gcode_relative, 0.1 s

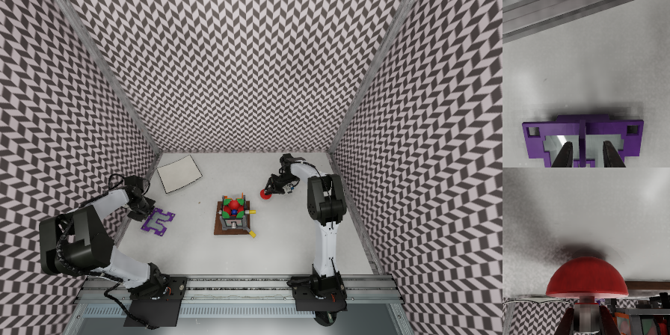R 405 -131 51, -7 63 -78, -99 -11 0, 19. L 283 451 48, 8 25 -97, 96 -29 1, 23. Camera -45 -55 799, 63 1 -77, 0 -100 -1

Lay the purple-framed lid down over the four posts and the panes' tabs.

T1 G91 G1 X0.0 Y0.0 Z0.0 A0.0 B0.0 C0.0 S5.0
T2 G91 G1 X-0.4 Y0.1 Z-1.9 A0.0 B0.0 C0.0 S24.0
